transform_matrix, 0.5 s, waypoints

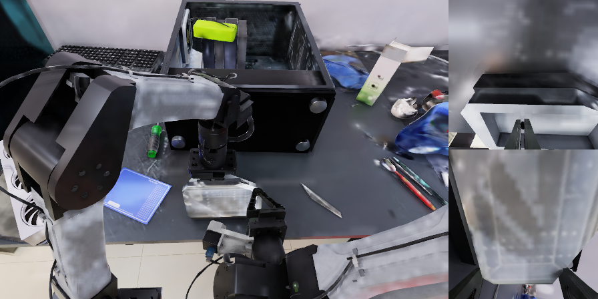R 170 -69 85, 97 7 -24, 24 0 97, 79. L 246 24 50, -13 4 -99, -2 -100 -4, 5. Camera -67 10 564, 63 -3 -77, -3 -100 1
right matrix: -0.064 0.237 0.969 0.170 0.998 -0.003 0.067 -0.069 0.019 0.972 -0.236 0.085; gripper: 0.079
left matrix: 0.991 -0.016 -0.129 0.246 -0.011 -0.999 0.039 0.024 -0.130 -0.037 -0.991 0.050; gripper: 0.005

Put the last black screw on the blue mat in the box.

right matrix: -0.065 0.237 0.969 0.170 0.998 -0.002 0.067 -0.069 0.018 0.971 -0.236 0.085; gripper: 0.070
left matrix: 0.989 -0.035 -0.140 0.242 -0.033 -0.999 0.018 0.018 -0.141 -0.014 -0.990 0.044; gripper: 0.000
